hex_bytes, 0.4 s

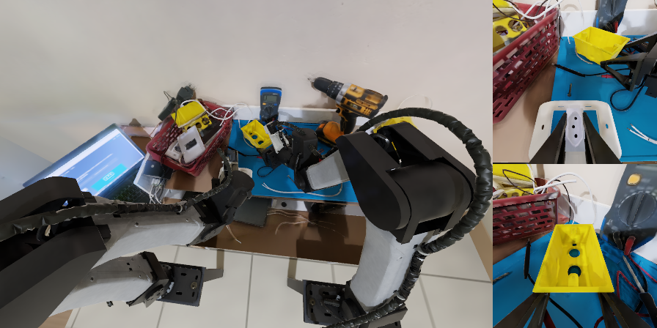R 45 539 379, -55 44 71, 79 1 61, 65. L -61 522 258, 8 57 82, 99 1 -10, 22. Camera 561, -4 87 49, 100 5 0

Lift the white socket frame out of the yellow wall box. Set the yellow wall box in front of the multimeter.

8008008008008008005EB8037FC7FB800800800E0B
